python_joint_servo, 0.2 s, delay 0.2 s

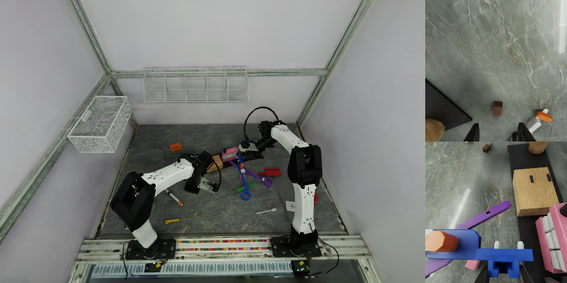R joints 10 128 109 -77 -46 -98, 391 -120 121, -19 69 -69, 97 26 -1, 26. L joints -38 97 67 -57 -7 68, 249 133 78, 10 6 -99, -96 27 -8, 36. Camera -114 58 871, 64 -2 -77, -2 -100 1
right.servo_j([0.167, 2.230, 1.898, -1.349, -0.797, -1.717])
right.gripper.move(0.026)
left.servo_j([-0.668, 1.685, 1.161, -0.992, -0.123, 1.183])
left.gripper.move(0.036)

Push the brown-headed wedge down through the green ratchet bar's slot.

right.servo_j([0.173, 2.230, 1.899, -1.349, -0.797, -1.718])
right.gripper.move(0.014)
left.servo_j([-0.658, 1.756, 1.182, -1.029, -0.220, 1.257])
left.gripper.move(0.037)
